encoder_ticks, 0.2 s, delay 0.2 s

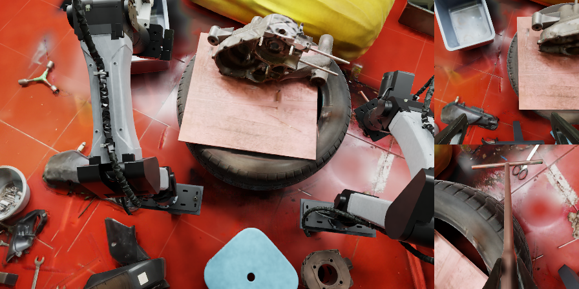R joints -8 73 44 -40 7 47, 270 -305 304, 35 -17 -92, -79 -58 -20, 18. L joints 12 77 99 -83 7 11, 279 290 534, 50 -1 -87, -1 -100 0, 93. Camera -142 80 1066, 36 4 -93, 12 -99 0
1961,2874,2551,1597,2129,2585,18,2183,2922,3175,1103,2123,2176,93

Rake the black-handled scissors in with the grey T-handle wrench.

2131,2767,2659,1512,2190,2817,5,2183,2922,3175,1103,2123,2176,93
